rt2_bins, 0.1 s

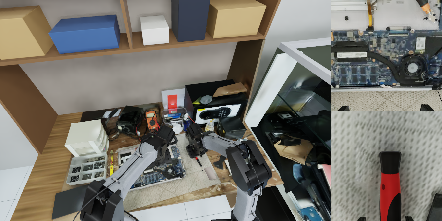R 359 -91 19, 24 8 -97, 34 -94 1, 36. L 254 101 138, 19 3 -98, 20 -98 1, 64. Camera -91 56 866, 69 0 -73, -3 -100 -3

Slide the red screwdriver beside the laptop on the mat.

0 128 128 128 128 128 128 155 128 131 132 128 124 128 78
